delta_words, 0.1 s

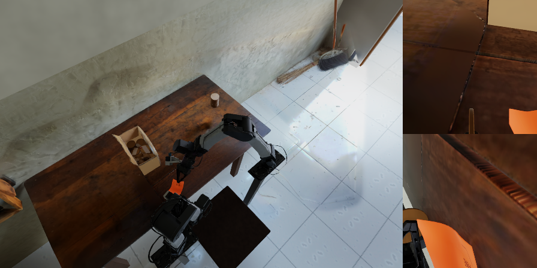R -120 1135 439, -42 58 -69, 28 81 51, 0. L -166 1122 333, -75 39 53, 58 2 81, 2. Camera 1147, 0 84 54, 100 0 0

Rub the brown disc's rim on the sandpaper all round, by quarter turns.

R right 6 down 12 away 2 tipaway 1 cw 1 tipright 3 L down 1 away 1 tipaway 1 close 2
